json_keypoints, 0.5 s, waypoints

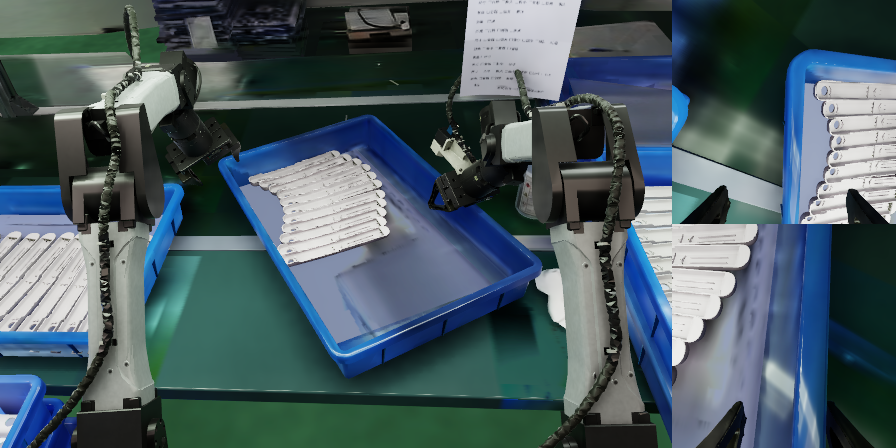R 560 -143 51, 43 46 -77, 58 -80 -16, 56. L 561 282 126, 41 -11 -91, 49 -81 32, 78. Camera -247 -25 701, 75 8 -66, 6 -100 -6
{"right": {"points": [508.0, -199.0, 143.4, 537.8, -113.0, 56.4, 581.8, -173.8, 44.6]}, "left": {"points": [511.8, 294.9, 235.1, 585.0, 241.7, 142.3, 536.8, 321.3, 110.6]}}

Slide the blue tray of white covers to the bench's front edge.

{"right": {"points": [416.5, -237.8, 237.1, 450.6, -159.7, 144.5, 489.8, -224.3, 135.6]}, "left": {"points": [548.1, 286.8, 176.3, 628.6, 238.6, 86.5, 580.0, 319.1, 54.6]}}
